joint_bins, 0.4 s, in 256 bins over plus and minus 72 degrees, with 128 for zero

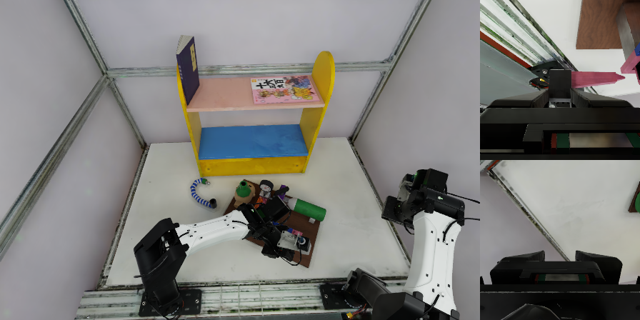R joints -31 61 69 -73 2 -3, 186 -428 221, 34 -26 -91, 50 86 -6, 42. L joints -61 99 71 -34 36 48, 105 -95 130, -32 -61 -72, 88 -47 0, 21. Camera -118 62 877, 65 -1 -76, -3 -100 -2

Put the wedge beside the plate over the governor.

128 128 128 128 128 128 118 129 129 128 129 126 128 28
